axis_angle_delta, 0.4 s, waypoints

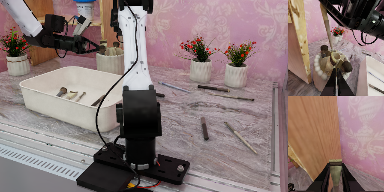R 568 37 248, 83 56 3, 56 -82 -11, 27. L 468 96 132, 42 -90 -16, -84 -45 30, 4. Camera -438 -509 378, 84 38 -39, 41 -91 0

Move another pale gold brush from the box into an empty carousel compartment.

right position: -2.2 -0.6 -5.5; rotation: -0.49 0.82 0.29 4.7; gripper: 2.5
left position: -0.3 0.1 -1.5; rotation: 0.21 0.98 0.00 3.2; gripper: 0.5
